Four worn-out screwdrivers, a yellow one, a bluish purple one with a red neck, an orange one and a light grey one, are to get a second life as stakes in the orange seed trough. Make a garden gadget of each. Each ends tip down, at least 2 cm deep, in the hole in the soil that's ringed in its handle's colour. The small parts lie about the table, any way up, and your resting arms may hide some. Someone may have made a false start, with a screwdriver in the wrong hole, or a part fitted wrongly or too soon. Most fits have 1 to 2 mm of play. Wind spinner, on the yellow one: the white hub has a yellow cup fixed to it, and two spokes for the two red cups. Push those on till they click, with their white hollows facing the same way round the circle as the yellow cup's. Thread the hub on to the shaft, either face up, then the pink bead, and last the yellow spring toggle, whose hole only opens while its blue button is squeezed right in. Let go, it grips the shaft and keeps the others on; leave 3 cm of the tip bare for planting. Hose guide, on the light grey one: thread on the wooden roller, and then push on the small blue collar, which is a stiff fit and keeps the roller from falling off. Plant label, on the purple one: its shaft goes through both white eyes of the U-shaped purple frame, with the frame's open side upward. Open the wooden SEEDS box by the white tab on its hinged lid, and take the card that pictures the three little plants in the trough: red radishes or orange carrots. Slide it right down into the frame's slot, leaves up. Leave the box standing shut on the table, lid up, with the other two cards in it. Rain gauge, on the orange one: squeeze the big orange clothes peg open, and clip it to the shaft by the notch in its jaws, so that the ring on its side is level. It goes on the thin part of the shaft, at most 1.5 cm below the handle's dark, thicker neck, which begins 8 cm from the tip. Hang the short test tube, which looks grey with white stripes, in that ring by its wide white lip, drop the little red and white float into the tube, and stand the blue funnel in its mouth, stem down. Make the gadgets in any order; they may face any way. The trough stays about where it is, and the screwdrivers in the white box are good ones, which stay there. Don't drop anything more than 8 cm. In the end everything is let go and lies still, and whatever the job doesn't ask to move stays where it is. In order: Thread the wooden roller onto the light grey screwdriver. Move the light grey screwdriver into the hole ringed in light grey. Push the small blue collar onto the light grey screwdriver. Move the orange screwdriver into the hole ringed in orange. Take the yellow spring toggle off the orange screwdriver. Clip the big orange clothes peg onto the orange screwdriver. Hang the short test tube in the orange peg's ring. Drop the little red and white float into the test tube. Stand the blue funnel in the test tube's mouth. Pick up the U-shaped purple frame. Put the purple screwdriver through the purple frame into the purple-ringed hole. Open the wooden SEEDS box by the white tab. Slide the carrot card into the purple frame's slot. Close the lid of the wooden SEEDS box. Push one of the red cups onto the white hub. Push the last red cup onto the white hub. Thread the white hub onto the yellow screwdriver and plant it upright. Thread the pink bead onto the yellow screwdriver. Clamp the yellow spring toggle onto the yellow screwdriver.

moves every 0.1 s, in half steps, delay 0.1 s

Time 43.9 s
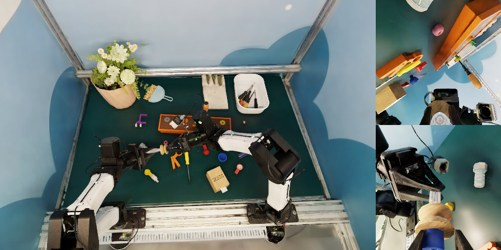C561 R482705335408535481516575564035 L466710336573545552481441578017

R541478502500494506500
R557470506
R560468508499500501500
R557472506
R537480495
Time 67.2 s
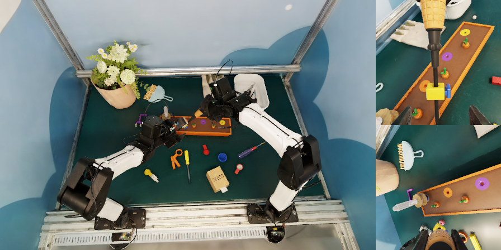C561 R518689374457579544573559466026 L497705360563549561554528421060

L521506527
L523504529
L523504529
L522504526
L521504524
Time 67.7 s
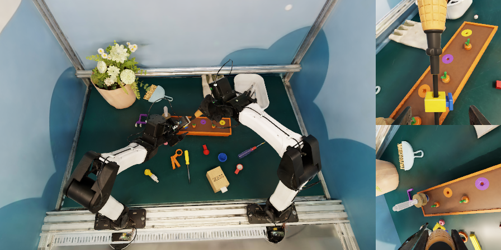C561 R518689374457579544573559466026 L499707363563549560554528421060

L517502520
L514498518
L511496515
L511496515
L511498515
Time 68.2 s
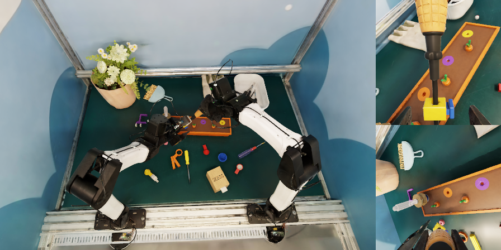C561 R518689374457579544573559466026 L500707364563549561554529421060

L511498515
L509500511
L503500506
hold
hold
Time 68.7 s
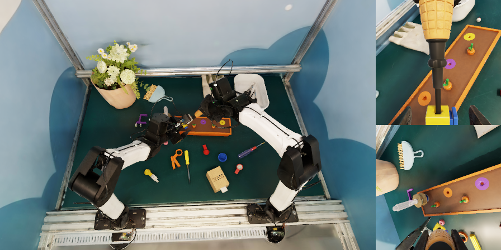C561 R518689374457579544573559466026 L502707366563548561555528421060

hold
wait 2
L500502500499502501460
L500502500499502501460
L500502500499502501460
L499502499499500501474
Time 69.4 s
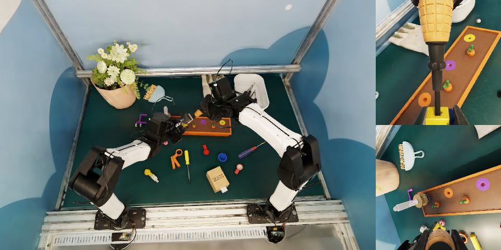C561 R518689374457579544573559466026 L502707366563548561555528421026

L500502497499502501474
L500504497499502501474
hold
hold
hold
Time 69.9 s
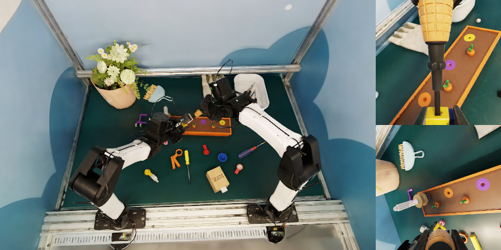C561 R518689374457579544573559466026 L502707366563548561555528421026

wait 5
L496502499
L491508498
L487512496
L484516494
L474528490
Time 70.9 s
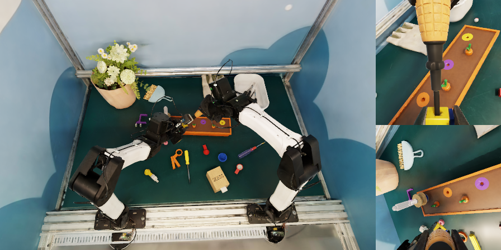C561 R518689374457579544573559466026 L502707365564549560554527420026

L467534489
L463538488
L463536488
L464534489
L464534489
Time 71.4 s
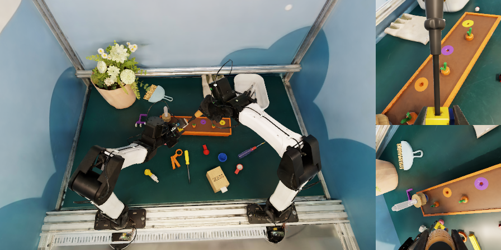C561 R518689374457579544573559466026 L496713363563550559554526420026

L466530490
L467528492
L476518494
L487508496
L494500497
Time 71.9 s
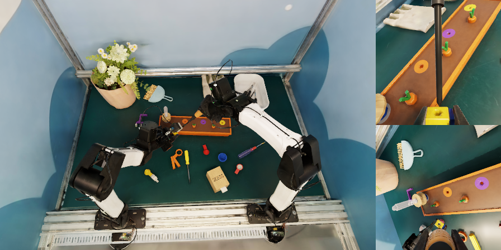C561 R518689373457579543573559466026 L491719362563550559554526420026

L494500497
L493502496
L493504496
L494504497
L497502497
